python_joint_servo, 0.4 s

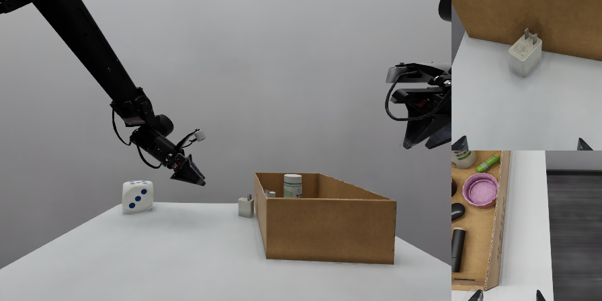R joints -4 47 34 -35 -3 -3, 256 -315 197, 65 0 -76, -1 -100 0, 27. L joints -14 126 87 -23 45 57, 448 60 106, 12 -77 -62, -99 -15 -1, 63. Camera -37 -12 194, 100 1 -3, 1 -100 -1
right.servo_j([-0.062, 0.816, 0.597, -0.611, -0.048, -0.056])
right.gripper.move(0.027)
left.servo_j([-0.247, 2.197, 1.524, -0.400, 0.785, 0.987])
left.gripper.move(0.063)

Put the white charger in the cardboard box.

right.servo_j([-0.162, 0.761, 0.586, -0.665, -0.068, -0.090])
left.servo_j([-0.321, 2.580, 2.144, -0.815, 0.875, 1.208])
left.gripper.move(0.062)
